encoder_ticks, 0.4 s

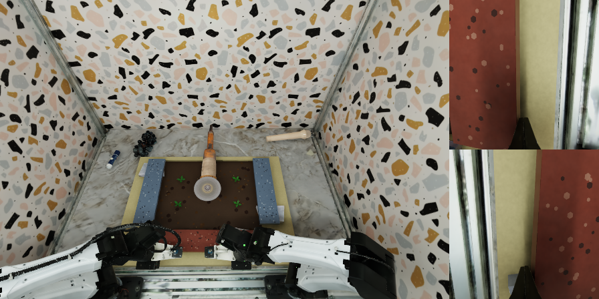R joints 67 67 33 -38 3 -25, 96 -98 54, 16 26 -95, 99 0 17, 0. L joints -58 52 26 -44 -1 36, 102 148 59, 19 -29 -94, -98 2 -21, 0. Camera -125 -61 897, 64 -2 -77, -2 -100 1
2806,2811,2420,1619,2077,1767,0,1391,2635,2346,1544,2038,2453,0

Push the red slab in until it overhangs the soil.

2800,2817,2439,1642,2098,1751,0,1398,2635,2354,1560,2034,2456,0
